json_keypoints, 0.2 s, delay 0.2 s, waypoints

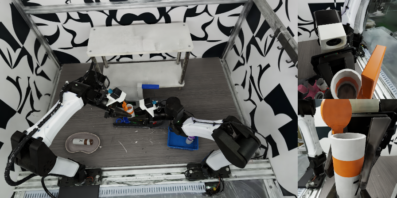R 197 40 252, -2 100 2, 100 2 -3, 30. L 197 42 291, -29 -91 -31, -95 30 3, 32. Camera -144 -34 933, 53 -1 -85, -5 -100 -2
{"right": {"points": [200.3, -79.5, 248.9, 172.5, 39.8, 252.5, 222.3, 41.0, 251.1]}, "left": {"points": [231.8, 150.2, 328.1, 172.0, 49.3, 291.5, 221.9, 33.8, 290.1]}}

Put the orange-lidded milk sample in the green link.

{"right": {"points": [198.3, -90.2, 245.4, 161.3, 28.6, 249.7, 227.4, 30.8, 247.6]}, "left": {"points": [230.6, 151.3, 328.1, 177.8, 48.2, 291.3, 214.0, 36.9, 290.8]}}
